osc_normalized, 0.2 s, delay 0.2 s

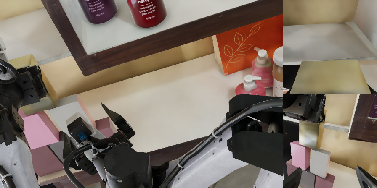R 189 131 273, 90 42 12, 40 -90 16, 91. L 290 252 355, 94 8 -34, 7 -100 -3, 73. Camera -298 -117 850, 67 16 -73, -6 -96 -27

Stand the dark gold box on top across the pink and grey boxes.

[0.000, 0.000, 0.000, 0.000, 0.000, 0.000, -1.00, 0.007, 0.007, -0.023, 0.014, 0.023, -0.015, 0.30]
